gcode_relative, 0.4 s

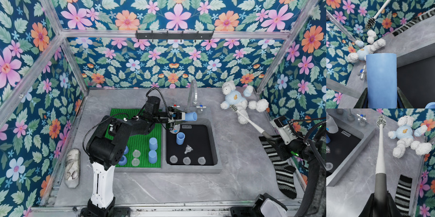R 230 -354 245, 71 20 -68, 44 -88 19, 19. L 401 -33 157, 16 -96 -23, -85 -2 -53, 38. Camera -116 86 856, 63 -2 -77, -1 -100 1

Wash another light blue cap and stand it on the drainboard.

T1 G91 G1 X0.0 Y0.0 Z0.0 A0.0 B0.0 C0.0 S0.0
T2 G91 G1 X-2.9 Y13.0 Z-2.1 A1.3 B15.2 C4.5 S27.8
